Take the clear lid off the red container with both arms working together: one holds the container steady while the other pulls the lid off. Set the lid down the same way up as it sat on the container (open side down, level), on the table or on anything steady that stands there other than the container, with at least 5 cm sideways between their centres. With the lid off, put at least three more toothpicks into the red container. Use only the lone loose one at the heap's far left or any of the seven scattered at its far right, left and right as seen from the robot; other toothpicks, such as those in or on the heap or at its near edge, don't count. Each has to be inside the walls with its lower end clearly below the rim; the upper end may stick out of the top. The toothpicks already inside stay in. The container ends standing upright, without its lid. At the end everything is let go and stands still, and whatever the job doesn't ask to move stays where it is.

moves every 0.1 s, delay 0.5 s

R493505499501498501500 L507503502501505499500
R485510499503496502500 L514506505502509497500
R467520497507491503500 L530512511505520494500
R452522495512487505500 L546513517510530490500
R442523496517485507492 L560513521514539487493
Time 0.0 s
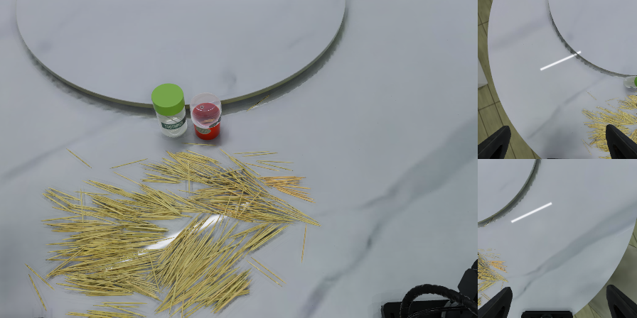C557 R584556341497590543600500506094 L405553332495587548600501508094

R439523501520485509492 L565509522517543486493
R438524505520486510492 L568505524520545485492
R437523507520486511500 L569504524520546484495
R437520509521487512494 L570506524520547483493
R438519510522488513500 L570509525518547482495
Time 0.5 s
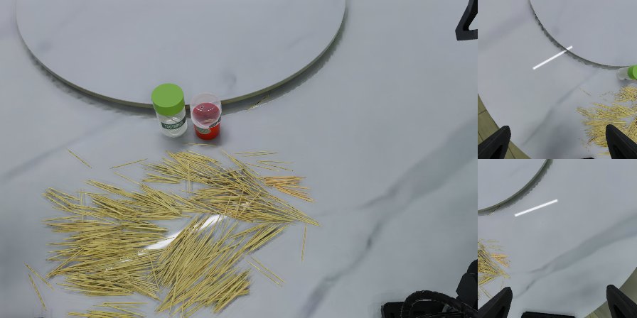C557 R571568337490590543598502521091 L413562334512588546599493489092

R439517511522488513494 L569512523517547482494
R439516512522489513500 L569511521518546481500
R437513513523489514495 L568510518518546480494
R435513513523489514500 L568509516517546480495
R437516517522488515494 L565509514517546480494
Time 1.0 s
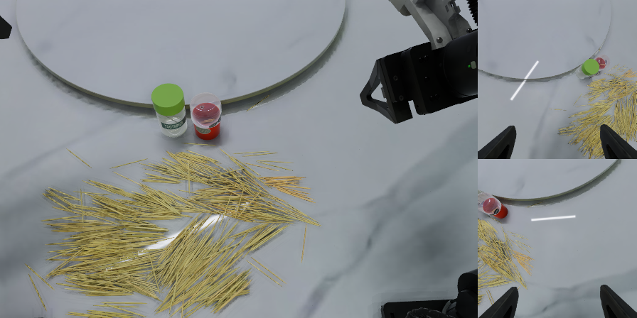C557 R545587332469581549588506546080 L436571343550576541578482440081

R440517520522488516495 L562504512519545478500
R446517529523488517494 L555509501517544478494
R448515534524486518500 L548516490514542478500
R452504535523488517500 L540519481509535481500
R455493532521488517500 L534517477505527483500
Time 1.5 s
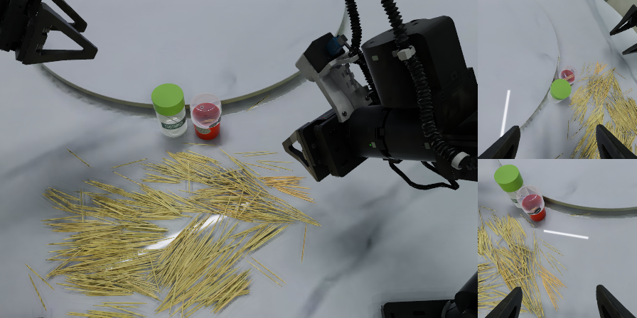C557 R522605328450570550574505567072 L460583352578562513532480407074

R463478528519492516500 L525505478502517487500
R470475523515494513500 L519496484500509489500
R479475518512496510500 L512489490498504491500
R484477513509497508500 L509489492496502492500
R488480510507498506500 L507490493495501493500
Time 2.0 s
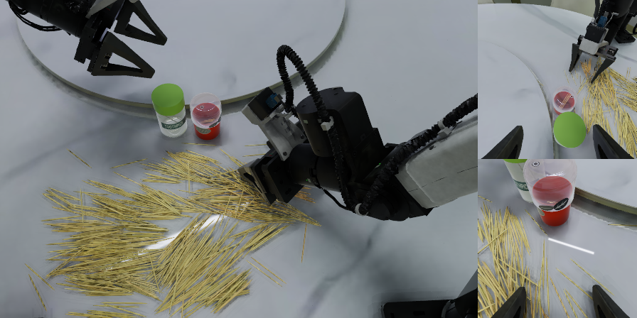C557 R508626335439561550565503576066 L477597354585549482481496402069

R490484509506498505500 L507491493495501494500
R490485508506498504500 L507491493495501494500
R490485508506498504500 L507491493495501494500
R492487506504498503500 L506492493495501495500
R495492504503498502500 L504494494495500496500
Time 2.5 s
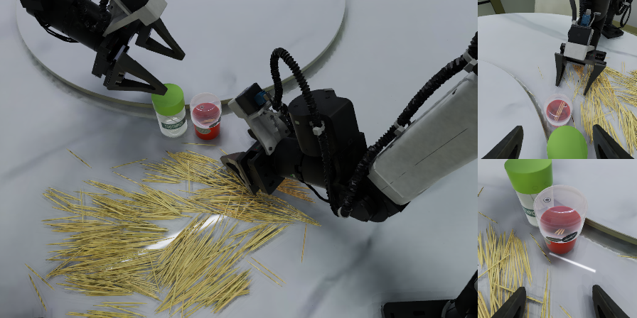C557 R503623338433552553563501578066 L480598351586546477474501403069

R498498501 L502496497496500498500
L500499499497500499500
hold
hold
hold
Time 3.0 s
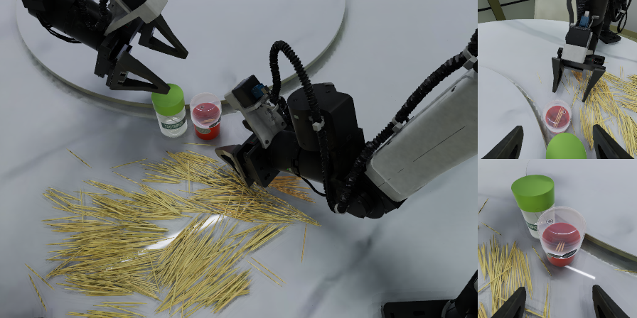C557 R500620340430547554561500579066 L482596350588541476473500404069

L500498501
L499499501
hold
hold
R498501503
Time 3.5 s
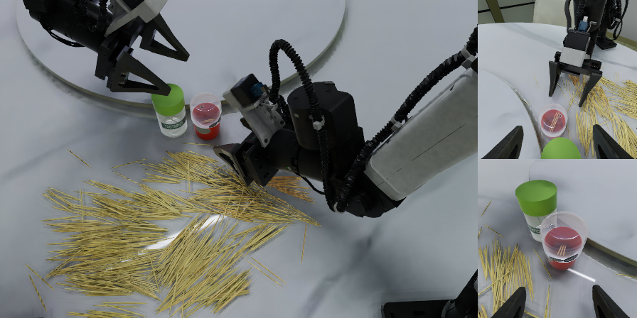C557 R500619340430547554561499579066 L482596349588540474473498404069

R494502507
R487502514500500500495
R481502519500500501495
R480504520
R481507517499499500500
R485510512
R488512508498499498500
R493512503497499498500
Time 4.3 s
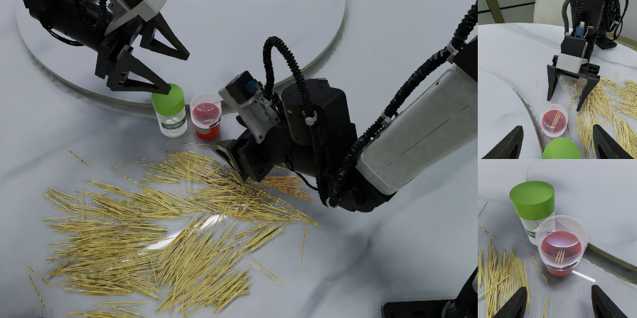C557 R496620345430546554561499579062 L482596350588540474473498404069

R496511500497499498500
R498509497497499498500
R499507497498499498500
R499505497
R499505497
